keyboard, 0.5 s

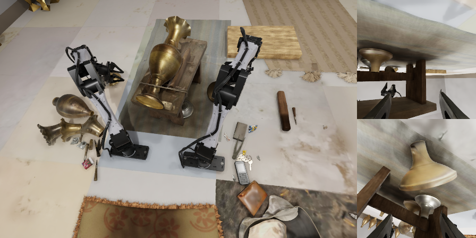R 176 699 628, -41 90 14, 24 26 -94, 61. L -394 718 724, 73 66 17, -22 -1 98, 62. Camera 855, -7 86 50, 100 8 0

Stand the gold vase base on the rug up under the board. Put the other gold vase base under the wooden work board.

R> d19 f21 w21 i1 q8 l6 L> a51 f4 w25 q10 l1
